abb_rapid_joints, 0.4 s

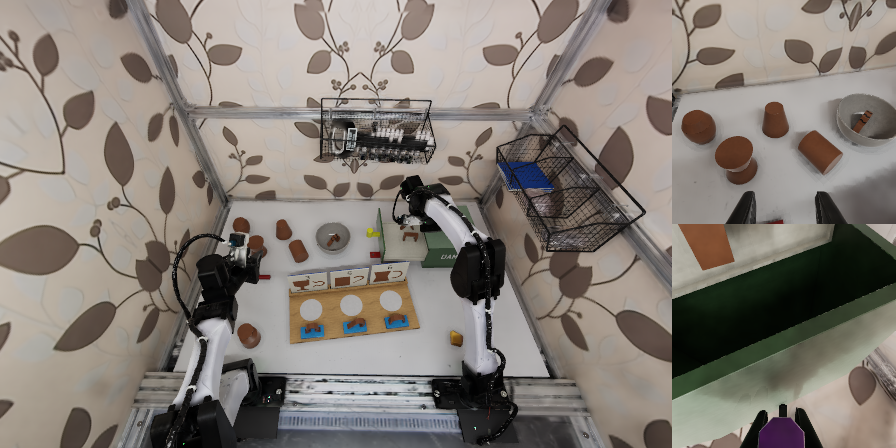R joints 15 130 122 -71 41 -67, 489 -285 159, 31 -59 -74, 90 -6 42, 17. L joints 14 52 29 1 25 9, 325 309 212, 92 -21 -34, -22 -98 0, 35. Camera -124 55 898, 63 1 -77, 1 -100 -1
T_ROB_R: MoveAbsJ [14.7,129.7,122.0,-71.4,41.2,-67.4], vmax, fine, tool0;
T_ROB_R: g_MoveTo 16.5;
T_ROB_L: MoveAbsJ [13.6,51.6,29.3,1.0,24.8,9.0], vmax, fine, tool0;
T_ROB_L: g_MoveTo 35.2;

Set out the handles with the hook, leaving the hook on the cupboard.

T_ROB_R: MoveAbsJ [14.4,128.5,118.7,-73.0,43.6,-67.6], vmax, fine, tool0;
T_ROB_R: g_MoveTo 0.0;
T_ROB_L: g_MoveTo 35.6;
